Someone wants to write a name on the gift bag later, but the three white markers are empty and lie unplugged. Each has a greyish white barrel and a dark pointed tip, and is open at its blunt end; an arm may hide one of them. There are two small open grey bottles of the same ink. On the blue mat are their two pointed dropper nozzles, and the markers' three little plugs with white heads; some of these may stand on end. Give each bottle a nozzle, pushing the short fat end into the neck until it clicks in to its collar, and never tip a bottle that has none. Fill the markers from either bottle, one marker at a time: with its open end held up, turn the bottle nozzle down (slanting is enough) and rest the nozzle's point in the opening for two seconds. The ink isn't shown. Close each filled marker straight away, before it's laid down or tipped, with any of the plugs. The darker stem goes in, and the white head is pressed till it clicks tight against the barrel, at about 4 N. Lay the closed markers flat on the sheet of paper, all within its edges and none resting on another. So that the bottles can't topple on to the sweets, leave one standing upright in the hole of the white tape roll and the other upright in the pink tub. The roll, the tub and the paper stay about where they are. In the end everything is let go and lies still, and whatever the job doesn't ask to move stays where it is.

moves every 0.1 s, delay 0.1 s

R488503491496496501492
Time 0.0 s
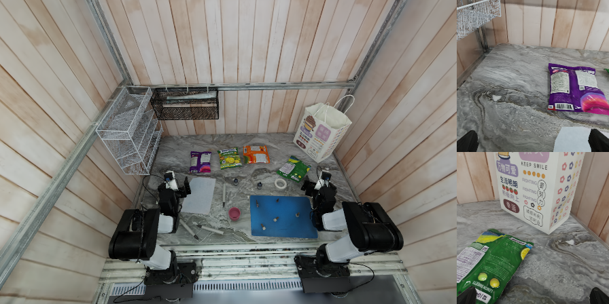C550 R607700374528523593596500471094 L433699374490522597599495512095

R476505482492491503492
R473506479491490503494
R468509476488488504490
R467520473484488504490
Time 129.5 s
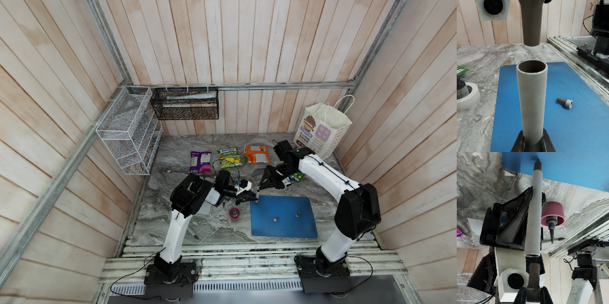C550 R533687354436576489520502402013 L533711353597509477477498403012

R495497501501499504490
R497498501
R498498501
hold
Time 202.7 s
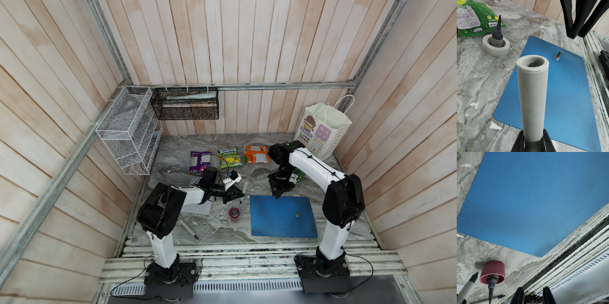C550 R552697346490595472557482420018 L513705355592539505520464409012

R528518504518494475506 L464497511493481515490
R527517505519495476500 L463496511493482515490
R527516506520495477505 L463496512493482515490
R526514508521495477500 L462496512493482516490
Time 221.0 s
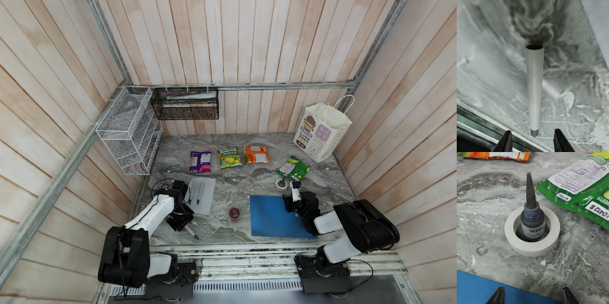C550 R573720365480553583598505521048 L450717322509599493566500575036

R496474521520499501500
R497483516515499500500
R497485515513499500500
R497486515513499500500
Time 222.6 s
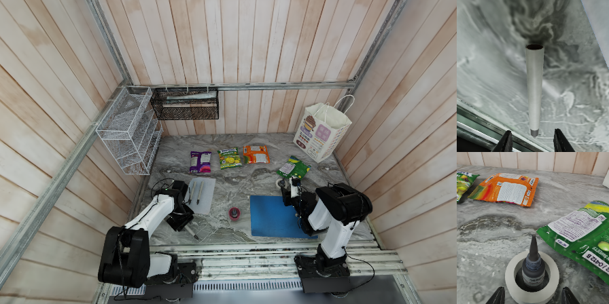C550 R571715373478532592597500523048 L450717322509599493566500575036

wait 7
R498505508 L501508501
R497508514 L503515503
R497508515 L503515503
R497507514 L503516503
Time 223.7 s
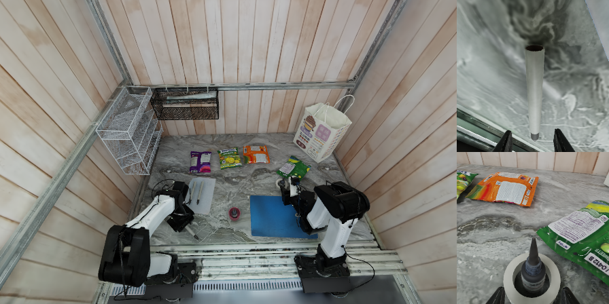C550 R570717376478533592597500523048 L450720321509599491567501574036

R498505512 L502514504
R498505512 L502514503
R498504511 L501513501
R498505509 L501511501
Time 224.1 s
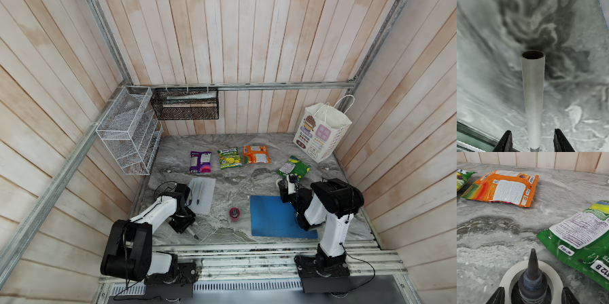C550 R570718379478533592597500523048 L451724322509599492567500574036

R498504508 L501509500
R498503508 L501509500
R498502509 L501510500
R499502508 L500508500
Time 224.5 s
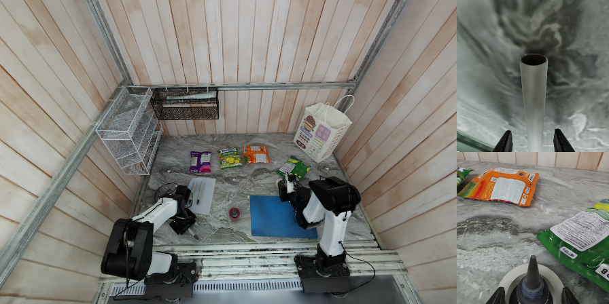C550 R569720381478534592597500523048 L451726321509599492567500574036

R499501505 L500506501
R499499503 L501503502
R499499502 L500503501
R500499502 L500503500
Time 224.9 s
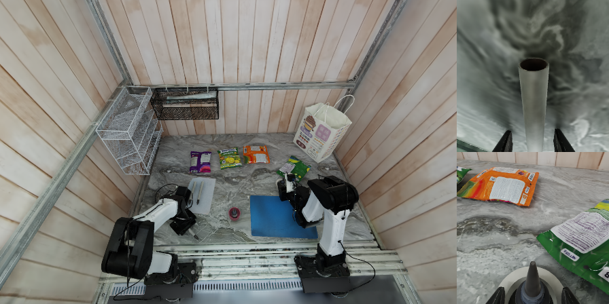C550 R569720382478534592597500523048 L451727321509599493567499574036

R500499502 L500503499
R500499502
R500499502
hold
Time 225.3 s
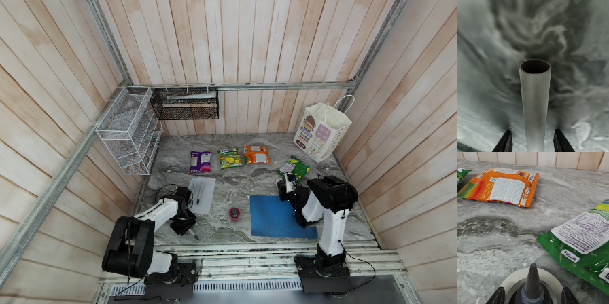C550 R569720382478533592597500523048 L451728321509599493566499575036

hold
hold
hold
R500501500500500500460 L500500500500501500464
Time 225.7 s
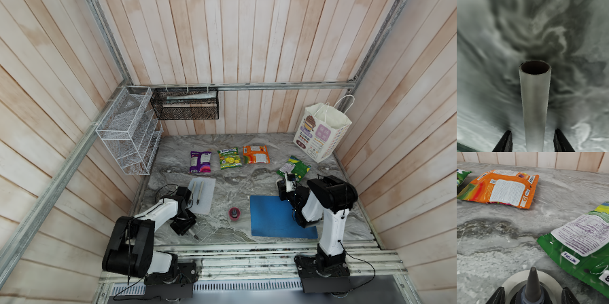C550 R569720383478533592597500523048 L451728321509599493566499575036

R500500500500500500460 L500500500500501500464
R500500500500500500470 L500500500500501500485
R500500500499500500477 L500499500500501500488
R500500500499500500477 L500499500500501500488
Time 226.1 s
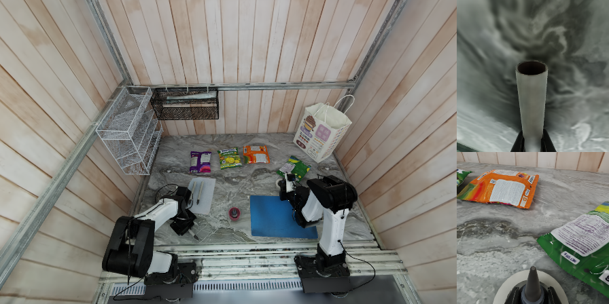C550 R569720383478533592597500523024 L451728321509599493566500575013

R500500500499500500477 L500499500500501500488
hold
hold
hold
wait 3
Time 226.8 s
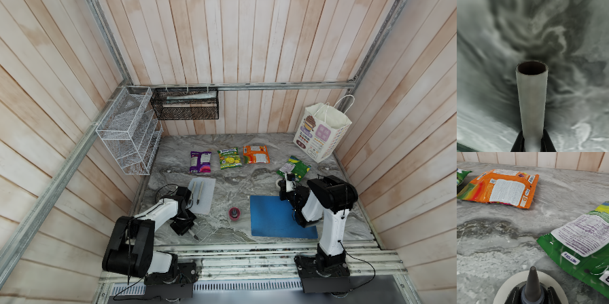C550 R569720383478533592597500523024 L451728321509599493566499575013

hold
hold
hold
R500490498 L500487496
R500479497 L500474493501501500490
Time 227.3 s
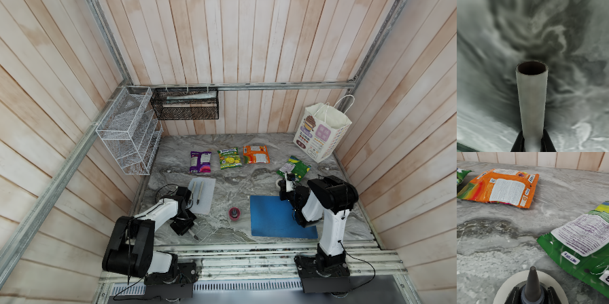C550 R569720383478534592597500523024 L451728320509599492567500575013

R497470497503497498490 L503465498506506496490
R495468498505495496490 L506461504510511493490
R494475498507490492490 L513467509511515491490
R493480497508487488490 L519472513511517490490
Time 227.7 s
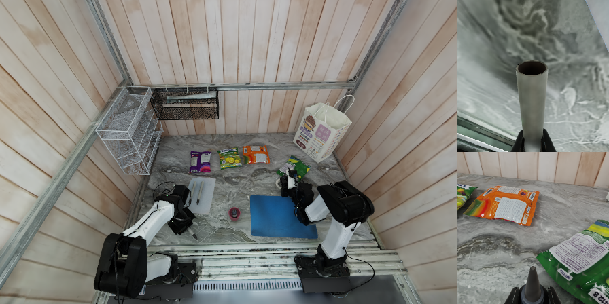C550 R568709383476530592597497525024 L452717321513599499572491568013

R490479497511484486490 L525475518512518489490
R489475497514483485490 L530476521514519488490
R486472496517482484490 L532475523516520488490
R485471496518482484490 L533474524518519488490
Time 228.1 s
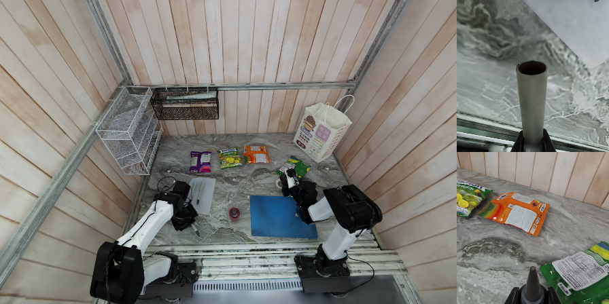C550 R566704382467526591591483538024 L459711324522597504582479552013

R483470495520482484490 L534473526519519488490
R483468496522483484490 L535472528520519487490
R483466496524483484490 L535471529521519487490
R483464496525484484490 L536470529522519487490
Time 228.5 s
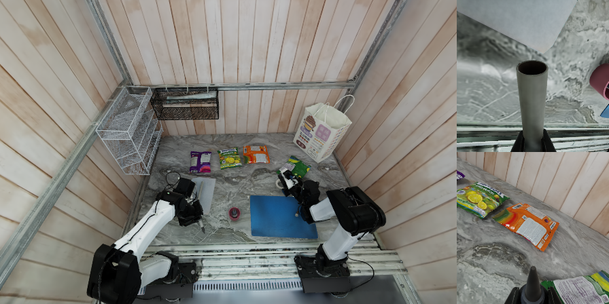C550 R562700381456520587580465548024 L468705328533594511588465532013

R484461496527484484490 L537469529523520487490
R483460497528484484490 L537468530524520487490
R484459498529485485490 L538466531525520486490
R484458498529486485490 L539466531525520486490
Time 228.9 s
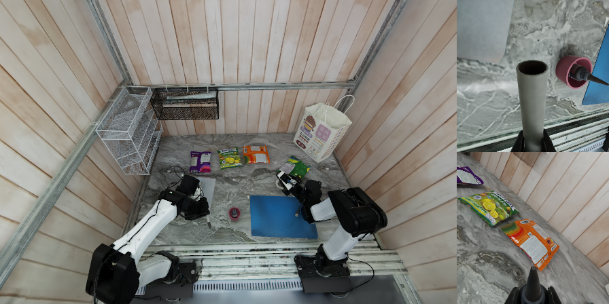C550 R557694379445512583567446551024 L477700332544588518589454509013

R484458498530486485490 L540467531525520486490
R484459497530487485490 L540467531525521487490
R484460497531487485490 L540468531525521487490
R485461496531488485490 L541467531526521486490
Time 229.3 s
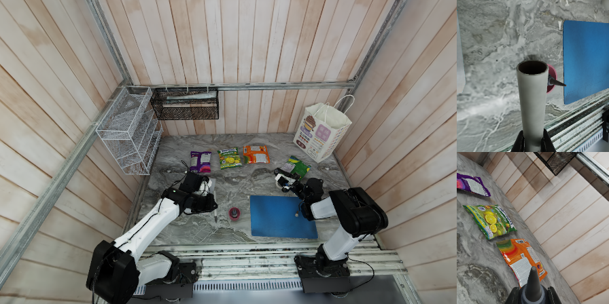C550 R553687379436503577552428546024 L486695337555581522584448484013

R485462496532488485490 L542468530527520486490
R486463496532489485490 L542467529528520486490
R486464495532490485490 L543467529528520486490
R486466495531490486490 L543466530529520485490
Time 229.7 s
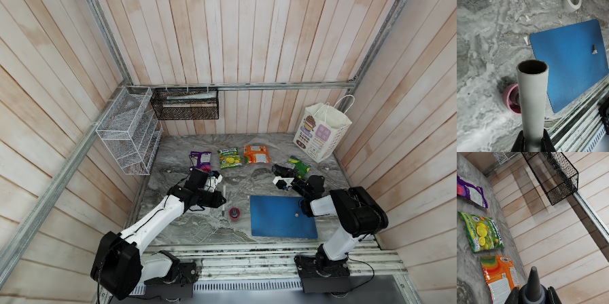C550 R549679378427494568537412531024 L496692342565572523574446460013

R487467495531491486490 L543466530529520485490
R487467495532491486490 L543466529530520485490
R487469495532491487490 L543466528530520485490
R486470494532492487490 L543466527531521484490
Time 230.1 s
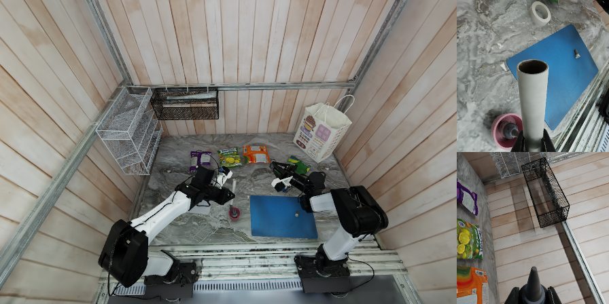C550 R545672377420487558523403511024 L506690347574563523561450438013

R487471495531492487490 L542467526531520484490
R487474495531493487490 L542467525532520484490
R487475495531493488490 L541468523532520484490
R487476495530494488490 L540469522532520483490
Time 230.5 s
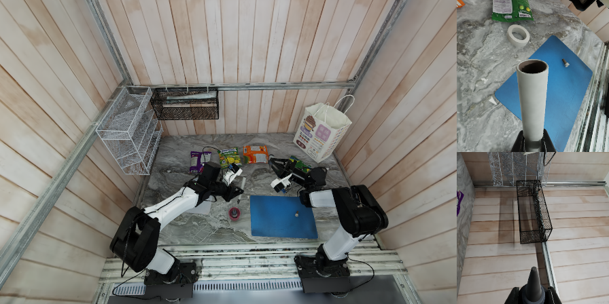C550 R542665376414482548512402486024 L516689352583553519544460420013

R486477495530494489490 L539470522533519483490
R485478495530494489490 L538471521533519483490
R485479496530494489490 L539470521533519483490
R486481496529494490490 L538469521533519483490
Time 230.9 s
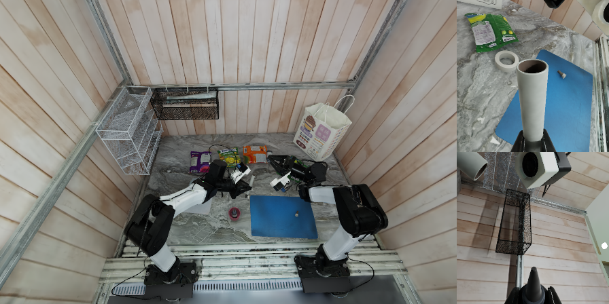C550 R539658375410479537505409460024 L525689357590542515527474407013

R489488498521496492490 L529469516527514485490
R490490499521496492490 L518471510521510488490
R489491500521496492490 L510472505515506490490
R490492501518496494490 L508474505512504491490
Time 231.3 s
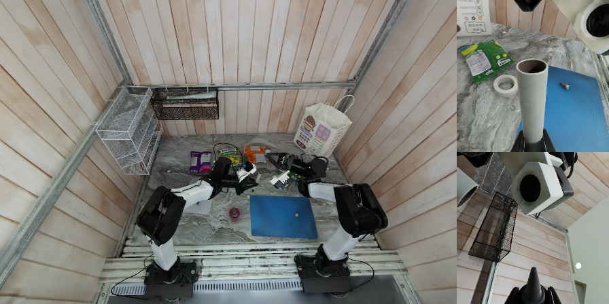C550 R536653373406479528501420441024 L530687359593534511516487402013

R489494500518496494490 L507477505510503492490
R489498500518496494490 L507478505509503493490
R490499500516497495490 L506481505508502494490
R491502500511498497490 L504486504506502495490
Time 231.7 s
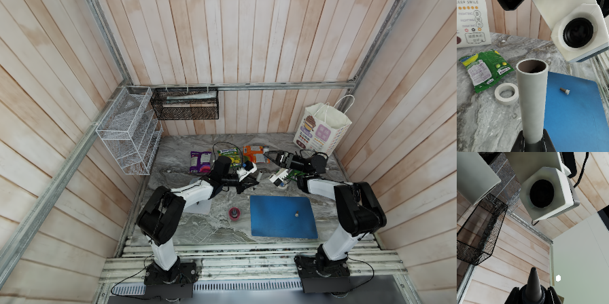C550 R534650373404479521499431428024 L532683360595529511514492401013

R492506499506500498490 L502493503504501497490
R491508498503500499490 L501498502
R491510498
R493510498
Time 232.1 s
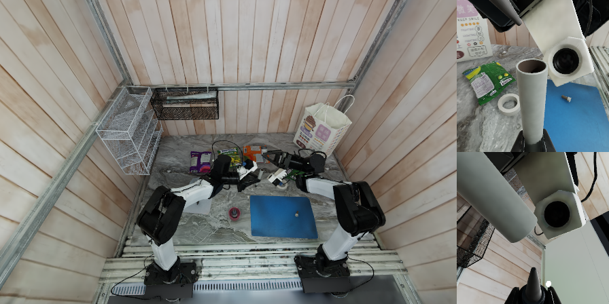C550 R532651371404480518500434425024 L533681361596526510512495401013

R495509500
R497506502
R498505503
R498505503
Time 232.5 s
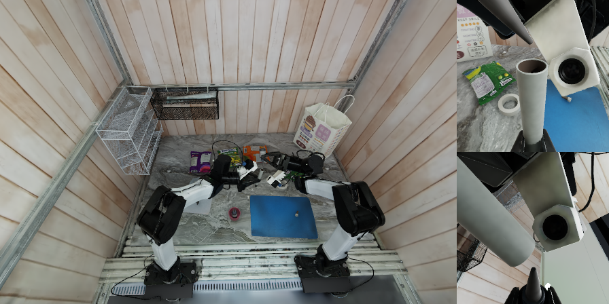C550 R531652370403480517500435424024 L533681361596526510512495401013

R498504503
R498504503
R499504503
R500503503
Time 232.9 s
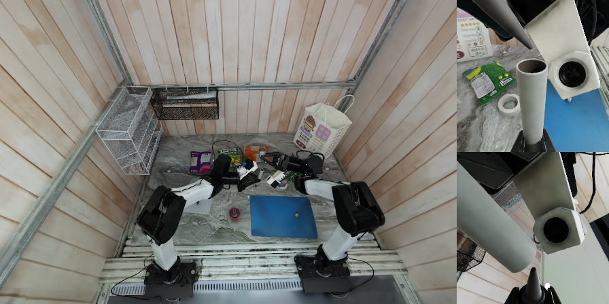C550 R531652370404480518500435424024 L533681361596526510512495401013

R500503503
R500502502
R500502501
hold
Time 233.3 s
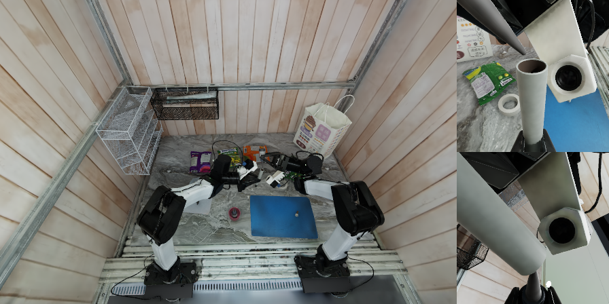C550 R531653371404480519499434425024 L533681361596526510512495401013

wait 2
R500502498
R501503497
R500506496
R500506496
R500506495
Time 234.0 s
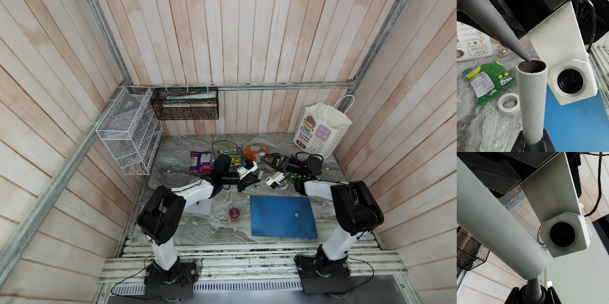C550 R531655370404480519499434425024 L533681361596527511512495401013

R500506495
R500503496
R499501498
hold
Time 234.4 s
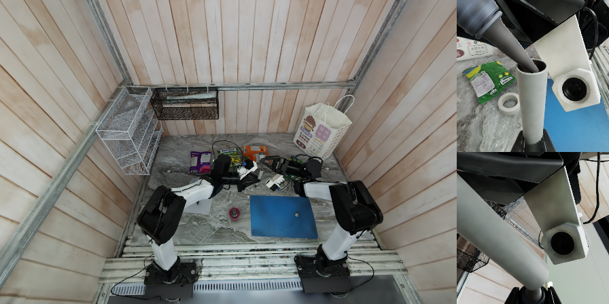C550 R531657369404480519499434425024 L533681361596527511512495401013

hold
hold
hold
hold
hold
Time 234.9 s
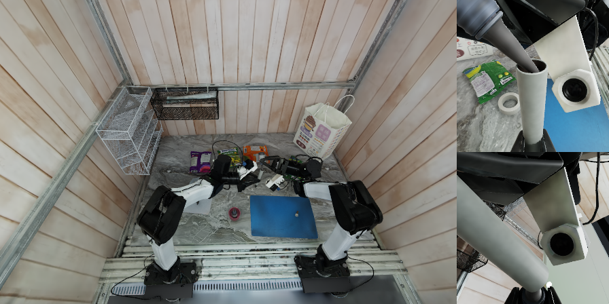C550 R531656369404480519499434425024 L533681361596527511512495401013

hold
hold
hold
hold
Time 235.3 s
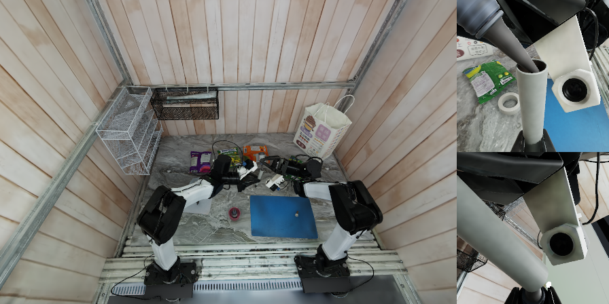C550 R531656369404480519499434425024 L533681361596527511512495401013

hold
hold
hold
hold
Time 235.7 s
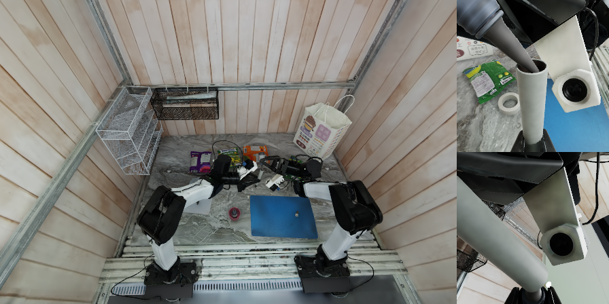C550 R531656369404480519499434425024 L533681361596527511512495401013

hold
hold
hold
hold
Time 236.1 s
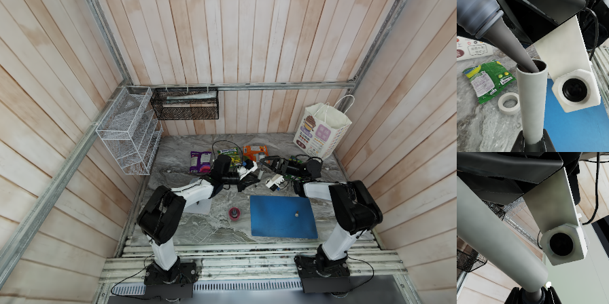C550 R531656369404480519499434425024 L533681361596527511512495401013

hold
hold
hold
hold
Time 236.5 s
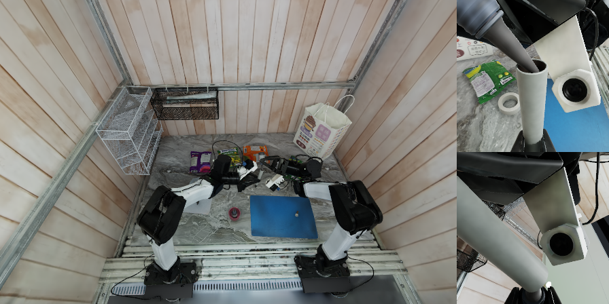C550 R531656369404480519499434425024 L533681361596527511512495401013

hold
hold
R501494503 L500501499
R501489506 L499502500
R501484509 L499503499
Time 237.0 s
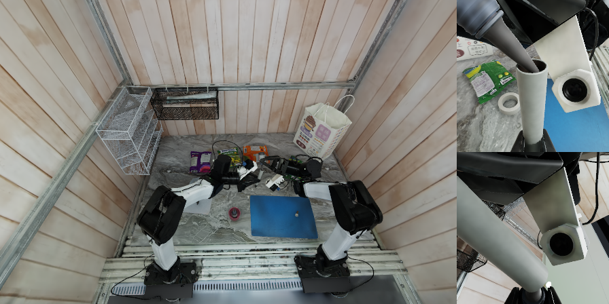C550 R531656369404480519499434425024 L533681361596527511512495401013

R501480511 L499504499
R506482511496501501490 L500504497
R511485510491501502490 L500505496
R517489508483502504490 L500513492499505499490
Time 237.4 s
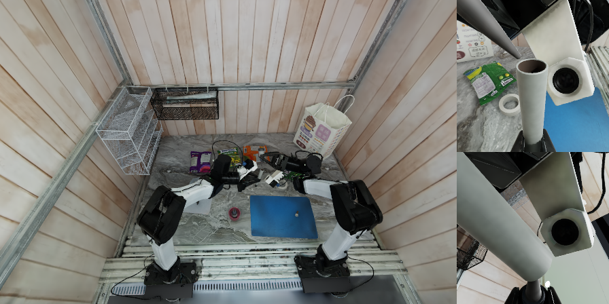C550 R530653372404480519499433426024 L533681361596526511512496401013

R522490508478504505490 L500521488500509497490
R522493505475504507490 L499536483500517494490
R520498502474505508490 L498547478499522492490
R514501500479503506490 L496536482500518493490
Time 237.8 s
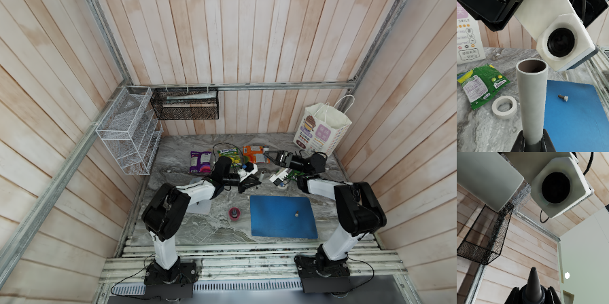C550 R536652374406480528500419441024 L534689359598522500501495400013

R513505501478503506490 L495531482501519491490
R514505501478504507490 L496527480504522488490
R512503500482504506490 L496522483503519490490
R513505499481504507490 L496514488502513494490
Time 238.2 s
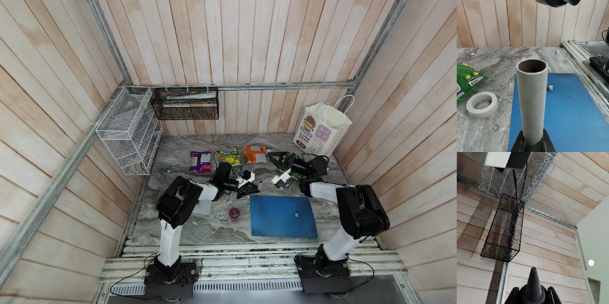C550 R539656375408482535502409458024 L534702355597515483484494401013

R513507500479505508490 L497496492503508495490
R516511499476506510490 L498489496504505496490
R516512500474506511490 L498493497502503497490
R516512500474506512490 L497496497
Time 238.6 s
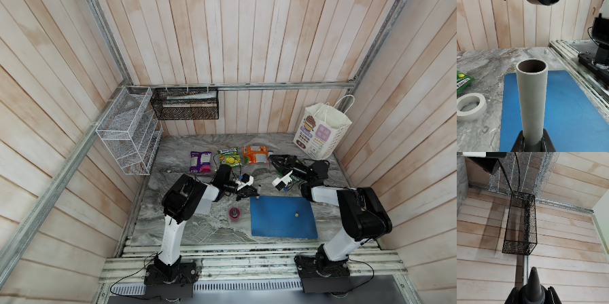C550 R542662375411485543506403479024 L533701353597512478478497402013

R516512501474506512490 L497497498
R516512500475507512490 L497499499
R517512500475507513490 L498500499
R516512500475507513490 L499501498
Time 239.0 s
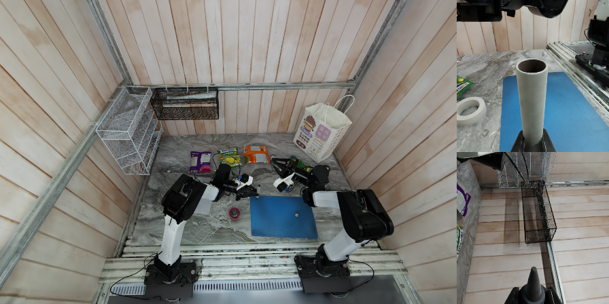C550 R546668375416489553515401503024 L533700353597511477477499403013

R516513500475508514490 L500501498
R516513500475508514490
R516514499475508514490 L500501498
R517514500476508515490
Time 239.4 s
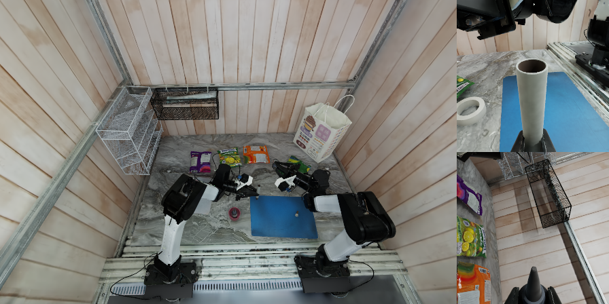C550 R549674376422494562527407525024 L533700353597511477477499403013

R517514500476509515490
R516515499477509515490
R516514499477509516490
R516514499478509516490
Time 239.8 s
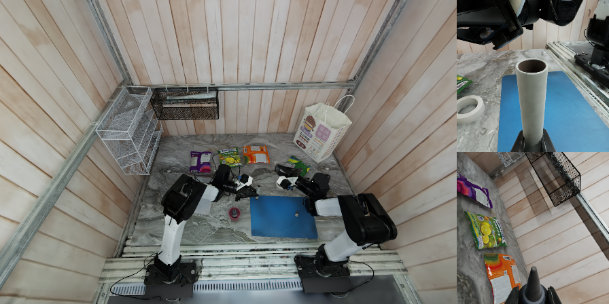C550 R554681376428501570541419543024 L533701353597511477477498403013

R516514499478510516490
R515514499479510517490
R515514499479511517490
R515514499480511517490
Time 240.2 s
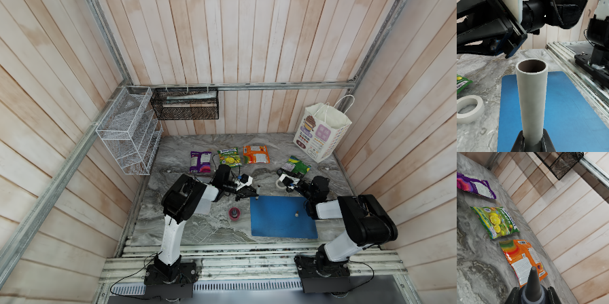C550 R558687377436508576555436553024 L533701353597511477477498403013

R515515499480511517490
R515515499480512518490
R515515499481512518490
R515516499481513518490
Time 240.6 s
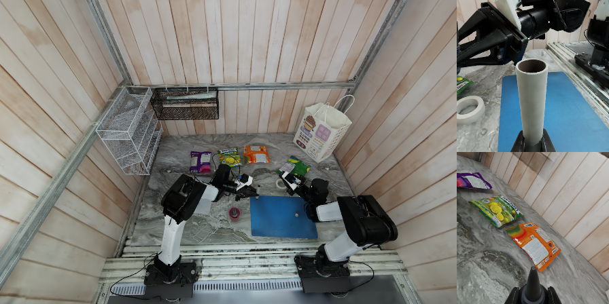C550 R562694377445516582570456556024 L533700353597511477477498403013

R515517499482513518490
R514517499482513518490
R513518499482513518490
R512520499482514518490
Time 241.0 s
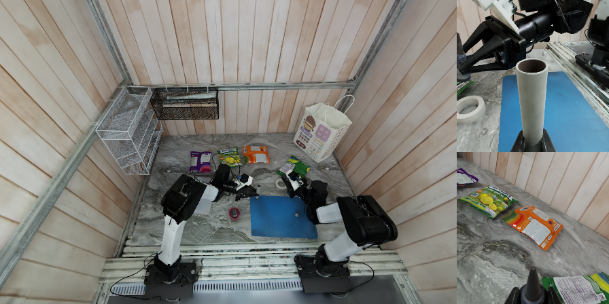C550 R566698377452523585581474552024 L533700353597511477477498403013

R511521498482514518490
R509520498486511514490
R505517498491507511490
R501514498494504508490
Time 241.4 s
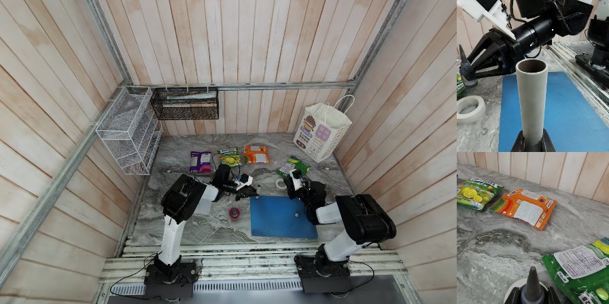C550 R570706378462532587591493542024 L533700353597511477477498403013

R499508498498502506490
R498501500501501505490
R498498501503500505490
R497498500503500505490
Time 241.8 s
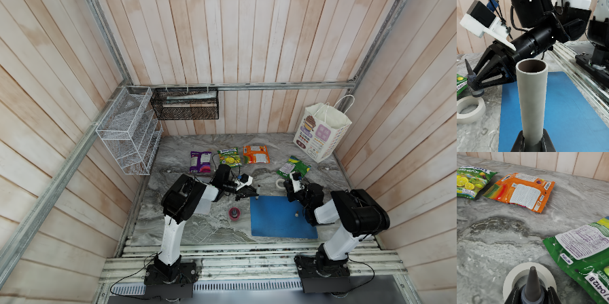C550 R571712377464536586592498539024 L533700353597511477477498403013

R497496500503499504490
R497493501504499504490
R496490501504498503490
R496490501504498503490
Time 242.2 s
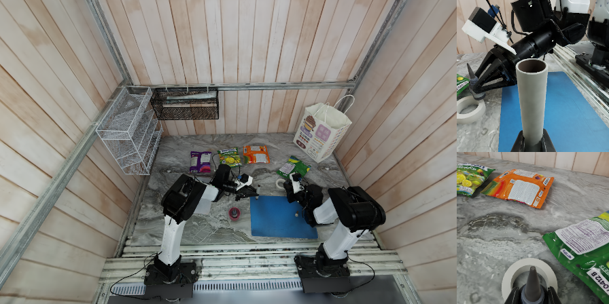C550 R571713377465536586592499538024 L533700353597511477477498403013

R496491501504498503490
R497491501504498503490
R497492500503498503490
R497495499502498502490
